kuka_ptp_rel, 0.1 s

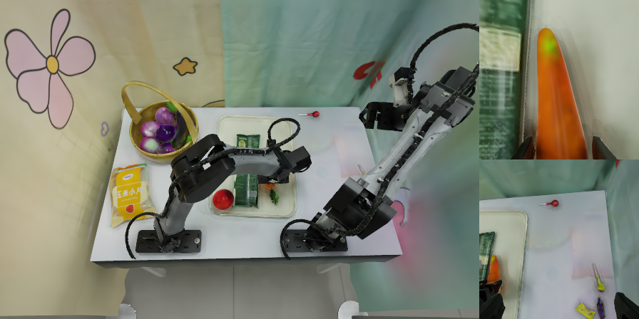R joints -44 77 98 -84 -29 -35, 251 -358 332, 61 7 -79, 0 -100 -9, 93. L joints -64 114 74 -40 -20 -64, 225 -99 35, 38 0 -92, 2 -100 1, 49. Camera -199 30 902, 49 -2 -87, -1 -100 2

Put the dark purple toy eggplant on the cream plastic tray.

R: GRIP(93.2)
L: PTP_REL {A1 0.54, A2 -0.94, A3 1.50, A4 -2.50, A5 0.21, A6 0.78}
L: GRIP(54.8)
